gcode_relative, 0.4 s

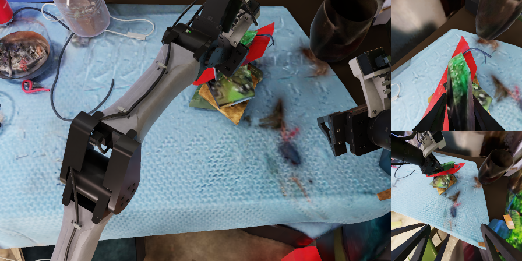R 320 -261 253, 64 25 -72, 35 -94 -1, 91. L 536 -87 130, 53 -38 -76, -64 -76 -7, 40. Camera -2 6 847, 44 -2 -90, 0 -100 2

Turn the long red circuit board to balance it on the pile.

T1 G91 G1 X0.0 Y-0.3 Z-0.1 A0.0 B0.0 C0.0 S92.0
T2 G91 G1 X-0.6 Y-1.9 Z0.2 A0.0 B0.0 C-0.1 S0.0
